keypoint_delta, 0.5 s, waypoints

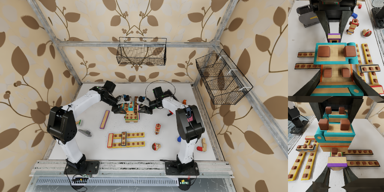R -35 725 459, -87 49 -2, -2 0 100, 31. L -131 703 453, 66 75 -1, -1 -1 -100, 63. Camera 867, 0 78 63, 100 0 0

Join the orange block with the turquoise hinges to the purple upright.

R500500500499500525500500475 L507498505501499526500498477
